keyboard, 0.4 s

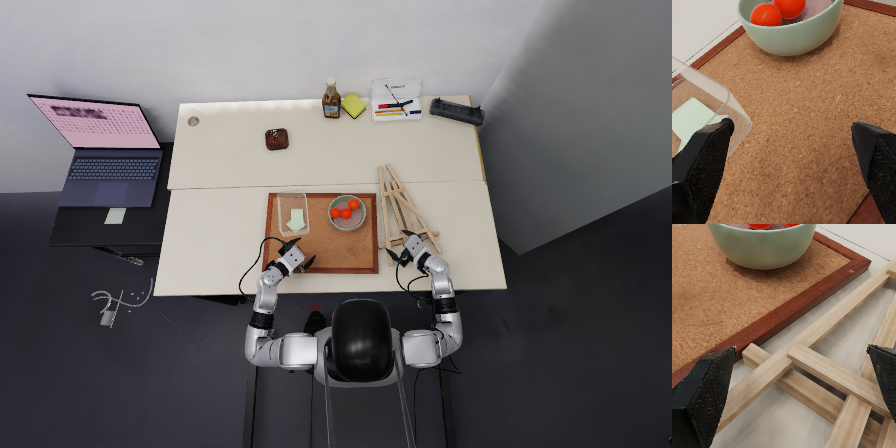R 185 1031 301, -65 41 64, 68 -6 73, 79. L -115 1006 270, 57 45 68, 67 22 -71, 69. Camera 1096, -2 94 33, 100 2 0

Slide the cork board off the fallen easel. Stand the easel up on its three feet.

R> a19 r15 w27 i2 q3 l22 x14 L> d27 f13 s23 k9 e16 j8 x24
